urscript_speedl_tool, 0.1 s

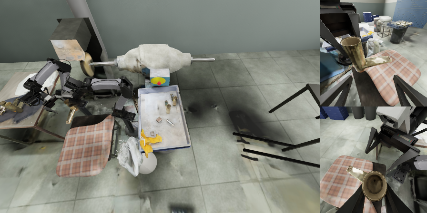R -647 757 498, -76 61 -23, -30 -1 95, 38. L -726 784 482, 84 34 -41, -44 0 -90, 91. Camera 1027, 0 85 53, 100 0 0

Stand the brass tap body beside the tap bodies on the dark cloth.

speedl(in_tool([0.000, 0.000, 0.000, 0.02, -0.02, 0.03]), a=5) # right
rq_move(255) # right
speedl(in_tool([0.001, 0.004, -0.003, 0.00, 0.00, 0.00]), a=5) # left
rq_move(1) # left
